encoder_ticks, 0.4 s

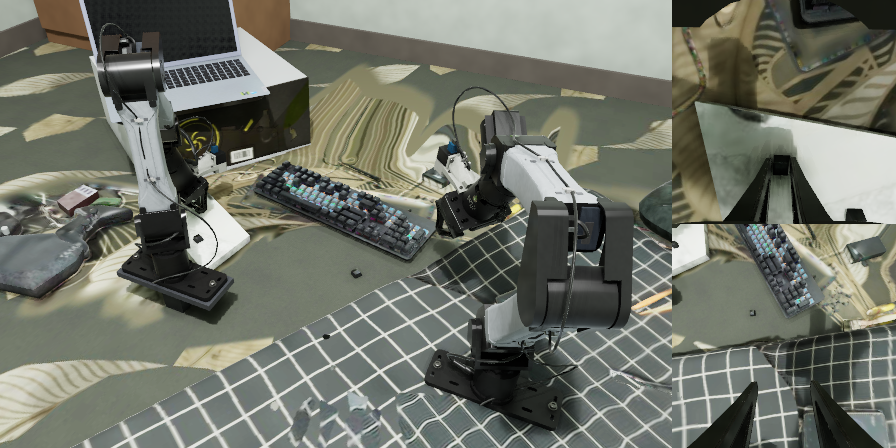R joints 23 56 44 -49 -15 -25, 203 -165 207, 33 42 -84, 79 -62 0, 55. L joints 37 98 36 -18 16 54, 243 425 33, 31 -12 -94, -31 -95 1, 21. Camera -584 -310 822, 71 33 -62, 42 -91 0
2311,2688,2550,1492,1878,1767,55,2471,3158,2461,1843,2234,2658,21

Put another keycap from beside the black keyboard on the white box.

2311,2688,2550,1492,1878,1767,56,2467,3117,2478,1796,2229,2655,36
